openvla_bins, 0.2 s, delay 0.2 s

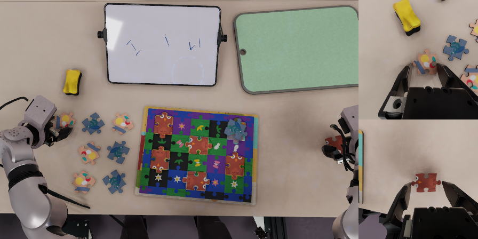R 384 63 819, -8 -3 100, 97 -24 7, 67. L -305 9 874, 31 -25 92, 85 52 -14, 53. Camera 859, -1 -24 -97

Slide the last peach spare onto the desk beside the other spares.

128 128 128 128 128 128 180 127 128 128 128 128 128 201
